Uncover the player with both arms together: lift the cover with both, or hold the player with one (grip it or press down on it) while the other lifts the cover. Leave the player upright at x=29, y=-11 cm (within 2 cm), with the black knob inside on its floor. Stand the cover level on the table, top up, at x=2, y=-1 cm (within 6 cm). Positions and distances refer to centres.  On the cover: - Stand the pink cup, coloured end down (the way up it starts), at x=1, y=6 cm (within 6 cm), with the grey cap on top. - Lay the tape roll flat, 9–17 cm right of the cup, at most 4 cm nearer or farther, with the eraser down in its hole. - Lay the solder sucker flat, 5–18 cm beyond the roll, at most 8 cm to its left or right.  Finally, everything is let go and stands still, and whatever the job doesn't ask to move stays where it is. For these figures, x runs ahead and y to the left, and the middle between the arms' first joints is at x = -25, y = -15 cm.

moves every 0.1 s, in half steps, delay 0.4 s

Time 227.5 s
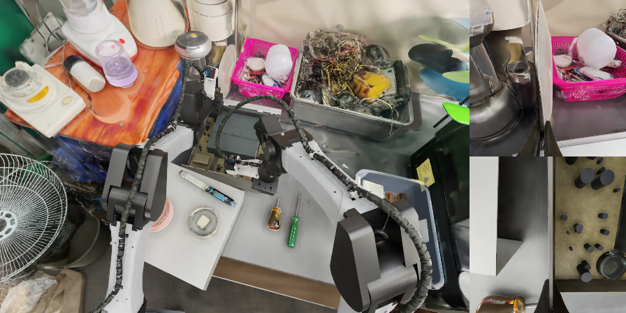C560 R515663317478597506524500597002 L484647400532525591594501466006

R499496496 L498496500
R499496496 L496496501
R499496496 L496496499
R499496496 L498496500
R500496498 L498496500
R500496500498498500540 L496496499498498500540
R499496504498498500540 L496496501498498500540
R501498516504500499526 L498494500500500498530
R508498539514504497500 L502490500502500498507
R508500541514504497500 L502486500
R508500541516504497500 L504486499
R508500541516504497500 L504484501
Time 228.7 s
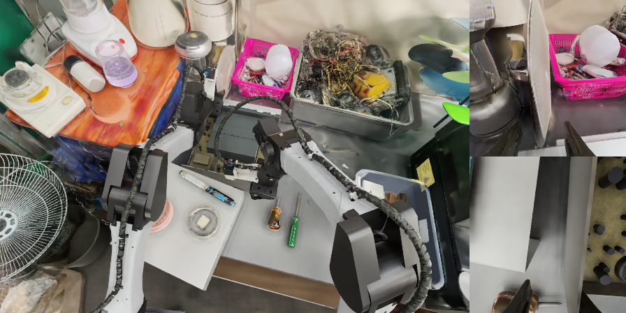C560 R514662312476597498521507597041 L484648400531526591595502468046

R508500541514506497500 L506482501
R508500541516506497500 L506482501
R508500541516506497500 L506482501
R508500541514506497500 L506482501
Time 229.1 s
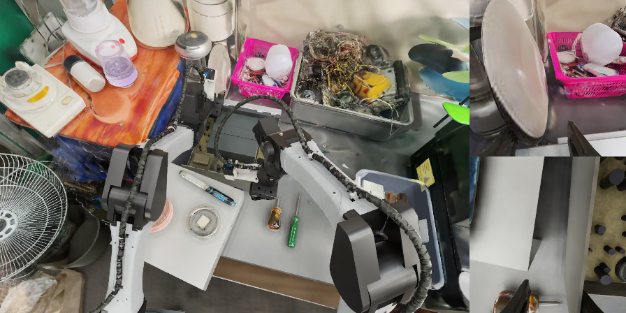C560 R514662312476597498521507598043 L483649400530527592595502469050

R508500541514506497500 L506482501
R508500541516506497500 L506482501
R508500541516506497500 L506482501
R508500541514506497500 L504484501
R508500541514506497500 L504484501
R508500541516506497500 L504484501
R508500541516506497500 L504484501
R508500541514506497500 L504484501
R508500541514506497500 L504484501
R508500541516506497500 L504484501
R508500541516506497500 L502484502
R508500541516506497500 L502486502
R508500541514506497500 L502486502
R508500541514506497500 L500486502
R508500541514506497500 L500486502
R508502541514506497500 L500486502
